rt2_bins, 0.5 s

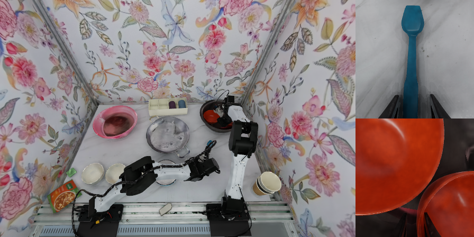R 518 -384 45, 31 -10 -95, 49 -83 24, 24. L 254 -220 19, 64 -33 -69, -46 -89 0, 40. Camera -125 -64 872, 64 0 -77, -1 -100 0

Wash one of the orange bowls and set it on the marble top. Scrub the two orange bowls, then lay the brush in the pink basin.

0 127 127 128 127 128 128 188 128 128 125 128 128 128 145
